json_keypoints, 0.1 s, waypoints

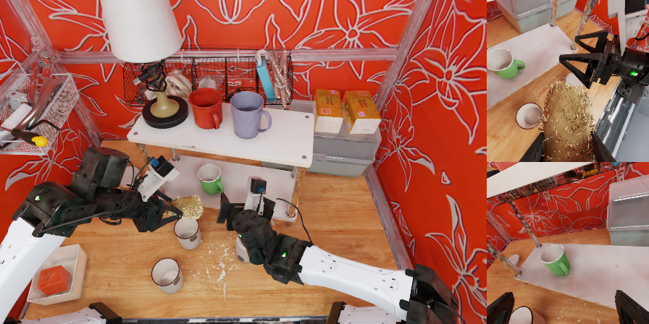R 281 -47 254, 94 24 -24, 17 -94 -29, 94. L 204 106 329, 31 -66 -68, -79 -58 21, 40. Camera -126 -55 882, 64 0 -76, -1 -100 -1
{"right": {"points": [168.5, -75.6, 283.1, 271.8, 6.9, 270.5, 290.6, -100.2, 237.0]}, "left": {"points": [166.9, 185.3, 410.4, 180.4, 88.2, 335.0, 227.8, 122.9, 322.6]}}

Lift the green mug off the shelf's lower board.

{"right": {"points": [180.3, -66.7, 243.9, 278.2, 22.4, 233.2, 305.3, -84.1, 202.5]}, "left": {"points": [165.8, 184.8, 410.6, 183.9, 90.7, 334.1, 223.1, 120.0, 323.8]}}
